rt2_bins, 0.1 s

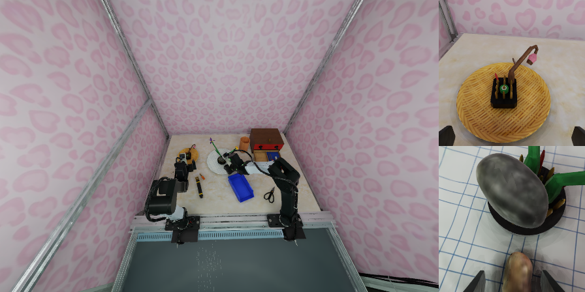R 371 18 31, 50 40 -77, 61 -79 -1, 47. L 380 318 110, 94 7 -33, 9 -100 4, 94. Camera -134 87 887, 64 -1 -77, -2 -100 -1

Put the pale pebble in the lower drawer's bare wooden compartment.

0 128 128 127 128 129 128 123 128 128 128 128 128 128 0
